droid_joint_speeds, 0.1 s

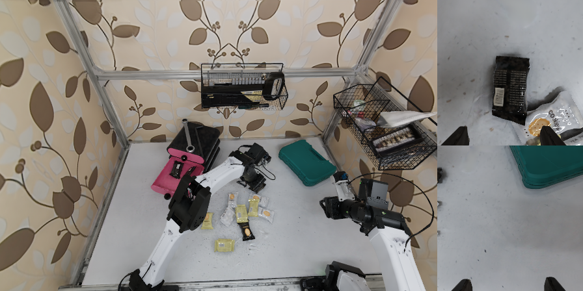R joints -19 47 42 -48 -15 -19, 235 -339 180, 64 5 -76, 8 -100 0, 55. L joints -44 137 121 -49 4 7, 401 -99 85, 25 -34 -91, -79 -61 1, 56. Camera -127 76 870, 69 -2 -72, -4 -100 0

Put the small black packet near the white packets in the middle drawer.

[0.00, 0.00, 0.00, 0.00, 0.00, 0.00, 0.38, -0.04, 0.26, 0.27, -0.02, -0.01, 0.22, 0.37]
